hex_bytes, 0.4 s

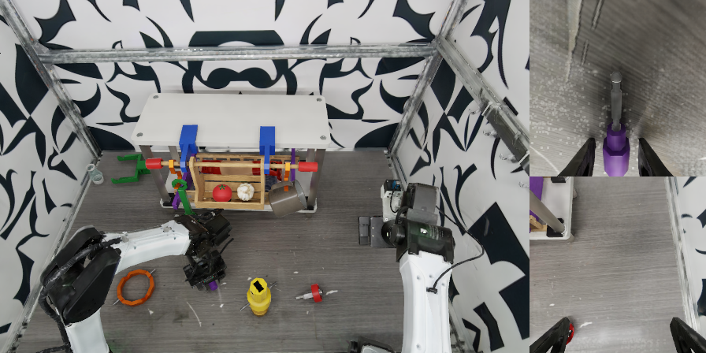R 276 664 380, 4 82 57, 100 -2 -5, 93. L -156 874 330, 8 99 -11, 85 -1 52, 40. Camera 889, 0 77 63, 100 1 0

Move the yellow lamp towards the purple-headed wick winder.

72A6C57D39598986E80027E880061D8018077FC92C
